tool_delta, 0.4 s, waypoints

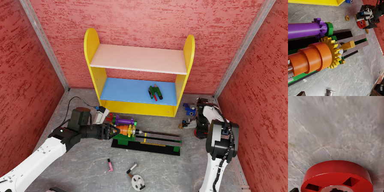R 387 859 465, 21 98 -3, 18 -1 98, 93. L -126 668 357, 76 55 34, 65 -65 -39, 71. Camera 882, 2 75 66, 100 -3 0

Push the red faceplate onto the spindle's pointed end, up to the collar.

R501496508501500500501 L500500500500500500499
